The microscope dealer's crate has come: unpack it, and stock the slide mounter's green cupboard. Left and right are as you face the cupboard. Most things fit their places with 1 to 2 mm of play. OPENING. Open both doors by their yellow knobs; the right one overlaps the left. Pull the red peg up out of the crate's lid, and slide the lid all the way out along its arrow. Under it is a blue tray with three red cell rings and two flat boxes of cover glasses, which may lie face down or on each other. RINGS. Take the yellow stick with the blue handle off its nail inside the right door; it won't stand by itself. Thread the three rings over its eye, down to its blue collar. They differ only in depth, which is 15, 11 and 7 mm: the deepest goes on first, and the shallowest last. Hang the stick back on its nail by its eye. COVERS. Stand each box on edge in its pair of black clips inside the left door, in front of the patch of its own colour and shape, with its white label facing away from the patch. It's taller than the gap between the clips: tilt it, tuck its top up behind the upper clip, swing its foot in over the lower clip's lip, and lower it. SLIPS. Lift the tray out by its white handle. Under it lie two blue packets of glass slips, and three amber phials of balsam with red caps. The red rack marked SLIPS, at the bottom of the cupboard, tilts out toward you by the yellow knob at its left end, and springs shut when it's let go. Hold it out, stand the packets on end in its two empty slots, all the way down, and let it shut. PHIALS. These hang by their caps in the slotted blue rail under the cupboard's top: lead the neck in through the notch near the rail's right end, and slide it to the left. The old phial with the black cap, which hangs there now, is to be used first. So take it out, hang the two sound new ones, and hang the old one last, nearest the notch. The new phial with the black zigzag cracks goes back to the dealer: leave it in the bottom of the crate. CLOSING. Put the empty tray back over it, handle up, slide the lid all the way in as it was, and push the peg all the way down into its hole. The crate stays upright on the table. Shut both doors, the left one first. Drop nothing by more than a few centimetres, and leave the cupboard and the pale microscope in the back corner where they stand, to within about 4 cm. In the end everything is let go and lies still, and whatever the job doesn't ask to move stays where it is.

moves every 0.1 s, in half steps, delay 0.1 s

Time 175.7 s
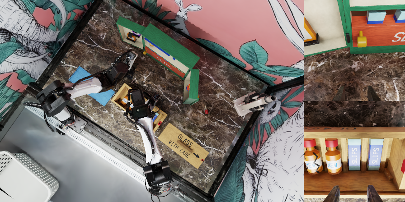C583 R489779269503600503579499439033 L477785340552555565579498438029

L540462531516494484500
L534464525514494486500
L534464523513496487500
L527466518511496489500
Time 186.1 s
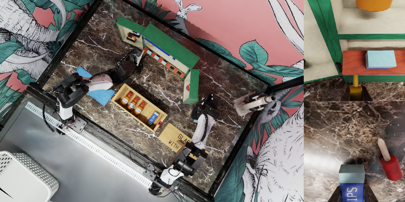C583 R562803268502600501595499467025 L487789348556542572580497440014

R504502516506498497515 L492528486492500506490
R503502514504496499511 L494520492494500506490
R503500511 L497512494
R501500510 L497508494
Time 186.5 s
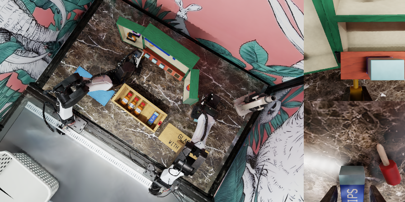C583 R563804269502600503595498468039 L486792346555545570580497440014

R501498507 L497506497
R501498501524498493500 L497504497
R503496497545500486500 L499504496
R503488492564500479500 L499504496
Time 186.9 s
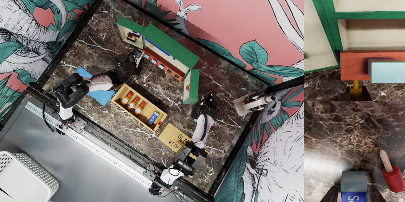C583 R563804270502600504595499469039 L486792346555545570580497440014

R500500500500500500500 L500500500
R500500500500500500500
R521502535490500501500
R503504497
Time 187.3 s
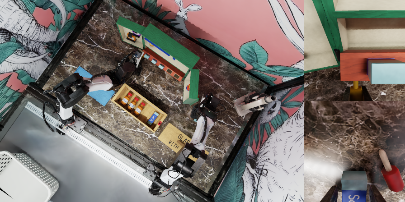C583 R563804272504599510595500469039 L486792346555546570580497440014

R496502479493502501500
R496502479493502501500
R496490479493502501500
R496476479493502501500
R494470477503502497500
R496462476514502494500
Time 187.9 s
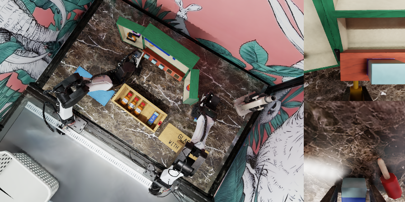C583 R563805272504599510595499469039 L486792346555546570580497440014

R497462480533502487500
R506462494547500482500
R516466510551500480500
R524466524548500480500
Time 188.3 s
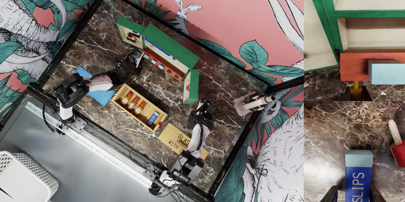C583 R559804264506598517595500469039 L486792346555546570580497440014

R524464533547500482500
R523464528542500483500
R521462524542500483500
R521462524542500483500
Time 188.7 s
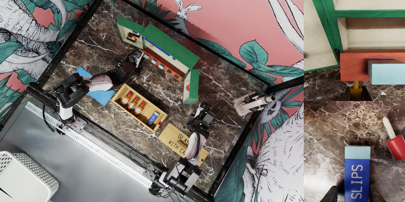C583 R559804263510594532595500468039 L486792346555546570580497440014

R520462523542500483500
R520460523542500483500
R518460521540500483500
R518460518540500483500
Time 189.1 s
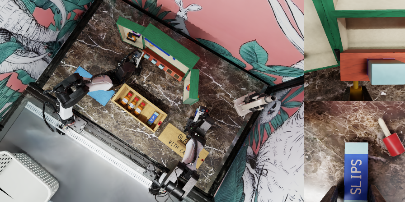C583 R558804262515588546595501468039 L486792346555546570580497440014

R520460520537500483500
R520460520534500486500
R518460521531500486500
R517460520530500487500
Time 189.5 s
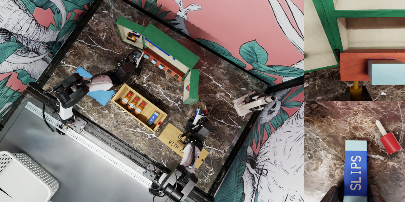C583 R558804261517582555595501468039 L486792346555546570580497440014

R517460517528500486500
R517460517528500486500
R518460516528500486500
R518460516528500489500
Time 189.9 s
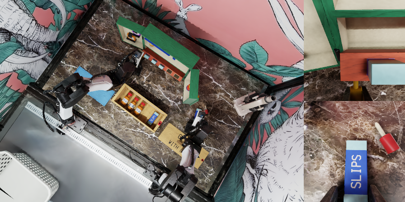C583 R558804261519578560595501469039 L486792346555546570580497440014

R517460514528500489500
R516460516527500487500
R514460514528500486500
R514460514527502487500
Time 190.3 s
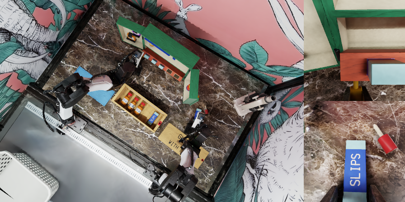C583 R558804260520573565595501469039 L486792346555546570580497440014

R516458513527502487500
R516460513528502489500
R517458511528502489500
R517458514530502487500
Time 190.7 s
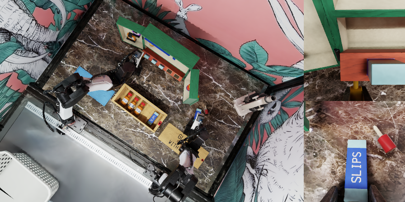C583 R558804259522569569595501469039 L486792346555546570580497440014

R517460514528502489500
R516462513528502489500
R516466510527502490500
R513470510525502489500
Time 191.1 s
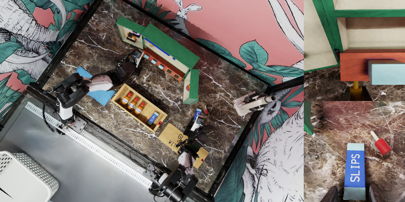C583 R558803259524563574595501469039 L486792346555546570580497440014

R511468506535502487500
R511466503545502483500
R513462504544502485500
R516460510535502484500
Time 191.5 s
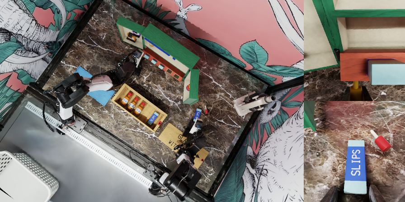C583 R557804257525553581595501469039 L486792346555546570580497440014

R516468510525502489500
R514474509521502490500
R513474507517502492500
R511474506516502493500
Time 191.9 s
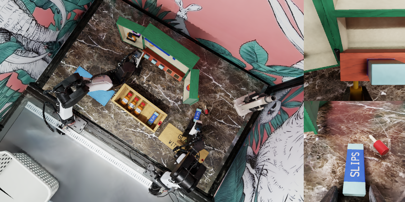C583 R557804258527545585595501469039 L486792346555546570580497440014

R510474504511502494500
R510476504511502494500
R510476504510502496500
R510476504510502496500
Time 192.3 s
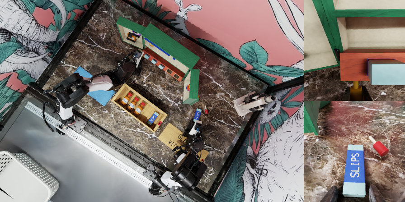C583 R558804258527544585595501469039 L486792346555546570580497440014

R508480503508502497500
R506484503507502496500
R504488501
R501494501
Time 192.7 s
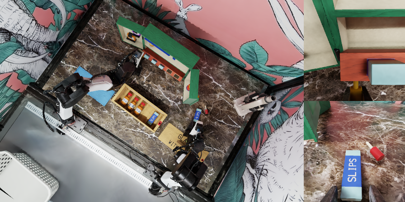C583 R559802258529541587595501469039 L486792346555546570580497440014

hold
hold
hold
hold
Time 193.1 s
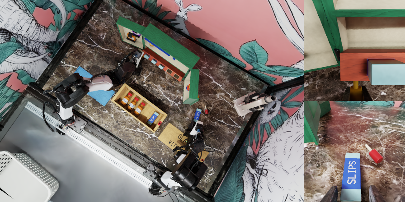C583 R559801258529539587595500468039 L486792346555546570580497440014

R499506504
R499508507501502501500
R500510508
R500508511503504500500
R501506513504504499500
R504508513506506497500
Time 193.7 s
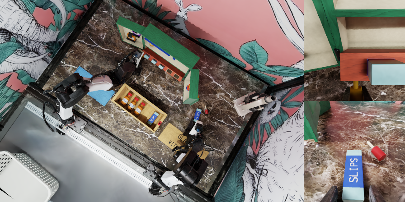C583 R558803259529540587595502468039 L486792346555546570580497440014

R507504510503506497500
R510496510504504496500
R510496507
R507496507
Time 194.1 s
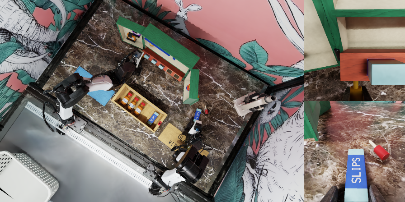C583 R558804260529539587594502467039 L486792346555546570580497440014

R506500506
R507500504500502500492
R504500504500502500492
R503500503500502500484
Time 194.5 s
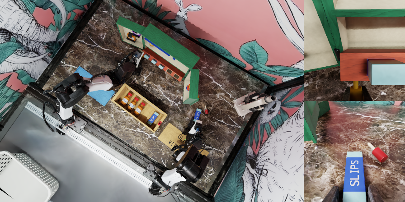C583 R559803260531537588594502466032 L486792346555546570580497440014

R500502500500500500484
R499502499499500501484
R499502499499500501484
R499502499499500501492
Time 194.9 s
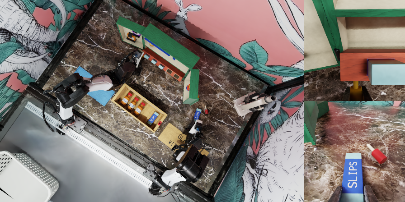C583 R559803260531537588594502466025 L486792346555546570580497440014

R499504499499500501492
R499502499499500501492
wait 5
R492474494 L500502500
R482446490 L499506499
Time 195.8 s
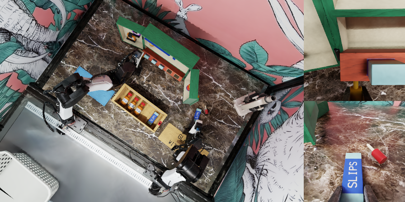C583 R558803260531538587594502466025 L486792346555546570580497440014

R476428487 L499508499
R462434479 L497512500
R448460465494502503490 L497514500
R436480456490504507490 L497514500
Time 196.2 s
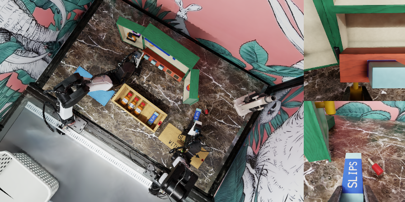C583 R554790259531534589594500467025 L486793346554546570580497440014

R438476457490506507490 L497516500
R441472460492508506490 L497516500
R442478459490510507490 L499516501
R439492476484512510490 L499516501
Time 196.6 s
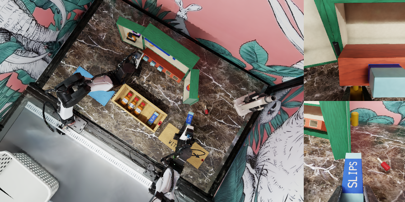C583 R542780254530532590595500468025 L485795346554546570580497440014

R439506493479516513490 L500518503
R446508506477520514490 L500518503
R469496528482526510490 L500518503
R486484548489532506490 L500516503
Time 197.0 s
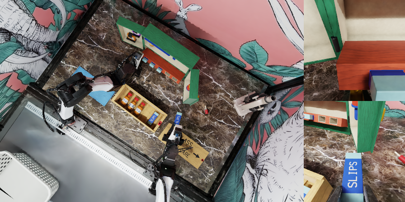C583 R527779254527542587595502470025 L485797346554546570580497440014

R491482565494532503490 L501520504
R490480575499530501490 L501520504
R490470581504528501490 L501518504
R489460585508526503490 L501518504
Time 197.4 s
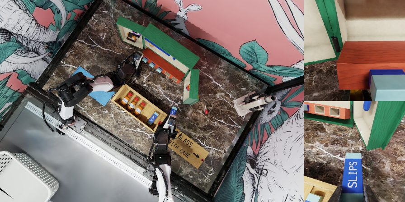C583 R521781263533553578592500462025 L485797346555545570580497440014

R484464586507524504490 L501520504
R480470585504522504490 L501518504
R477478582501522504490 L501518504
R477482582501520504490 L501520504
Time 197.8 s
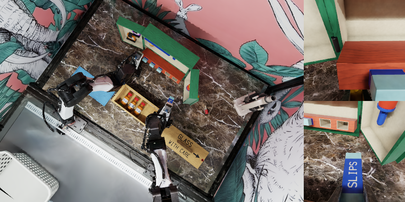C583 R516778277538554575589501454025 L485797346555545570580497440014

R477486579500520503490 L501520504
R479488578497520503490 L501518504
R476488578497518503490 L501520504
R476490572497518503490 L501518504
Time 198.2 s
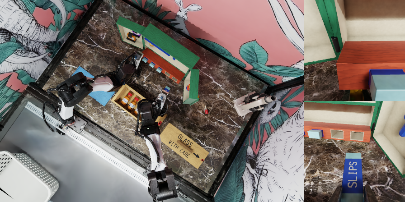C583 R511777291541557571586502449025 L485797346555545571580497440014

R482494561496516501490 L501520504
R486498548496514501490 L501520504
R497500528497512500490 L501520504
R507506524499510499490 L501520504
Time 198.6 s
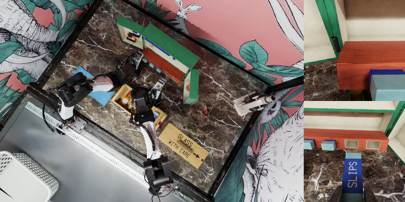C583 R506776301543561567583502444025 L485797346555545571580497440014

R513508524500508497490 L501520504
R516508530501508496490 L501520504
R516504530504508496490 L501520504
R517500531506506497490 L501520504
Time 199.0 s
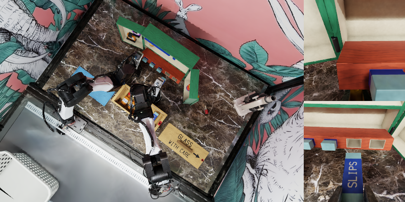C583 R505778304544563564582501443025 L485797346555545571580497440014

R518496527506506497490 L500520503
R520496525506506497490 L501518504
R518498527506506497490 L501520504
R518500527506504497490 L501520504
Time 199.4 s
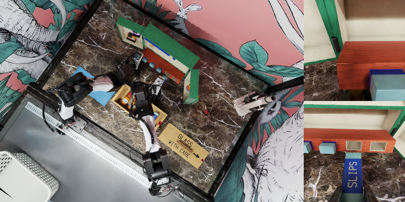C583 R507779305545563564581501442025 L485797346555545571580497440014

R516500524506504497490 L500518503
R513496521506502497490 L500518503
R510492521508502497490 L500518506
R507490521508502497490 L499520504
